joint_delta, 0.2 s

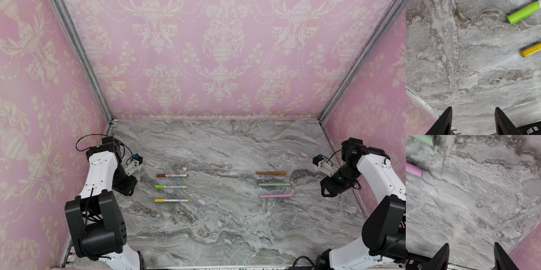R joints -18 92 72 -70 0 -43, 266 -392 108, 0 -1 -100, 43 -90 1, 49. L joints 16 96 74 -69 0 45, 282 384 97, -1 0 -100, -47 -88 0, 48. Camera -93 111 891, 63 -3 -78, -2 -100 2

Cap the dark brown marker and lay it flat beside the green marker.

R500500500500500500501 L520470490490505500501
